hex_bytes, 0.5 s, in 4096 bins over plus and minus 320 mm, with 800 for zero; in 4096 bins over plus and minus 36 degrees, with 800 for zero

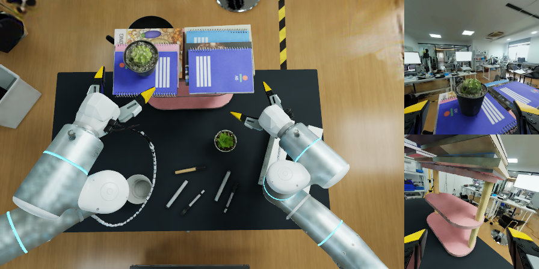R 159 953 313, -60 30 74, 73 -18 66, 140. L -201 723 294, 37 26 89, 92 0 -38, 140. Camera 1207, 0 98 18, 100 0 0

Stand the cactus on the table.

8008008008008008000007887DB9AB805803808000
